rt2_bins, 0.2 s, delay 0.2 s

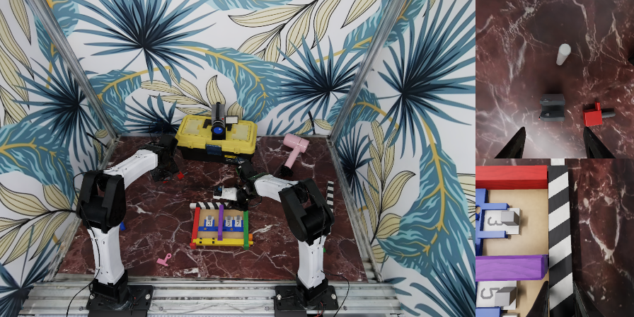R 330 -42 29, 3 55 -84, 100 -1 2, 22. L 457 238 69, 33 21 -92, 54 -84 0, 57. Camera -109 -63 898, 62 -1 -79, 0 -100 2

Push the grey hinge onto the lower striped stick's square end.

0 128 128 128 128 128 128 229 131 130 121 128 128 128 93
